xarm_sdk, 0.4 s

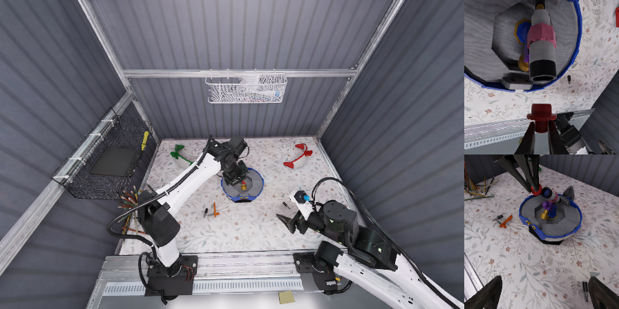R 157 -150 210, 63 61 -49, 69 -72 -1, 89. L 278 5 201, 4 -42 -91, 33 -85 41, 12. Camera -59 56 792, 64 -1 -77, -2 -100 -1
right.set_servo_cartesian([156.6, -150.3, 209.6, -179.0, -60.9, 43.1])
right.set_gripper_position(844)
left.set_servo_cartesian([277.9, 5.4, 200.6, 155.5, 5.9, 18.7])
left.set_gripper_position(112)

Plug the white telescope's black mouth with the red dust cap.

right.set_servo_cartesian([156.6, -150.3, 209.7, -179.0, -61.0, 43.1])
right.set_gripper_position(850)
left.set_servo_cartesian([287.7, 4.3, 200.8, 154.5, 8.5, 22.9])
left.set_gripper_position(0)
